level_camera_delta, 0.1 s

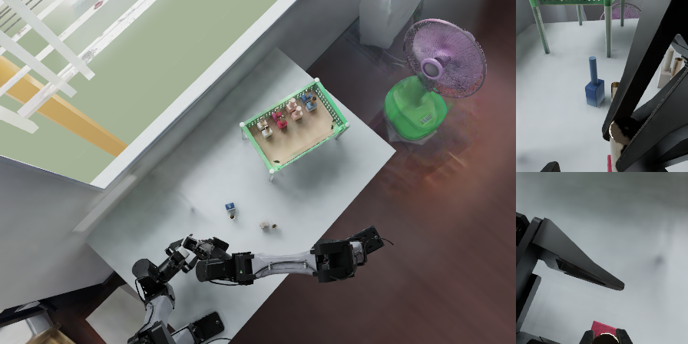R -190 1206 -32, -63 69 35, 48 0 88, 16. L -209 1237 -27, 69 20 69, 70 3 -71, 58. Camera 1322, 0 99 17, 100 0 0

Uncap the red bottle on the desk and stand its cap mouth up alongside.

R497491504501501503484 L506503497497502498501
